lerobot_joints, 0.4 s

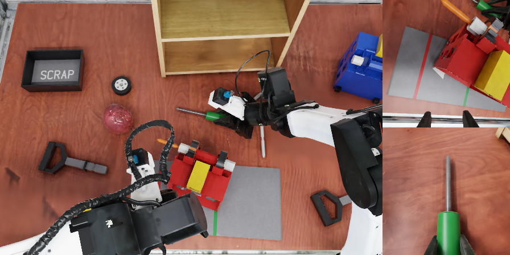R joints 19 120 62 3 -40 -44, 389 -54 13, 20 75 -63, 97 -24 1, 22. L joints -71 73 61 -60 -22 -81, 146 72 170, 45 -15 -88, 18 -95 25, 33. Camera 22 22 855, 37 0 -93, 0 -100 0
{"right_j1.pos": 19.1, "right_j2.pos": 120.3, "right_j3.pos": 62.4, "right_j4.pos": 2.5, "right_j5.pos": -39.8, "right_j6.pos": -44.2, "right_grip.pos": 23, "left_j1.pos": -71.1, "left_j2.pos": 72.8, "left_j3.pos": 60.6, "left_j4.pos": -59.5, "left_j5.pos": -22.5, "left_j6.pos": -81.5, "left_grip.pos": 35}

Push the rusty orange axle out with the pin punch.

{"right_j1.pos": 19.0, "right_j2.pos": 120.5, "right_j3.pos": 61.9, "right_j4.pos": 2.6, "right_j5.pos": -39.7, "right_j6.pos": -44.0, "right_grip.pos": 0, "left_j1.pos": -56.9, "left_j2.pos": 69.5, "left_j3.pos": 63.1, "left_j4.pos": -55.4, "left_j5.pos": -5.0, "left_j6.pos": -87.3, "left_grip.pos": 34}
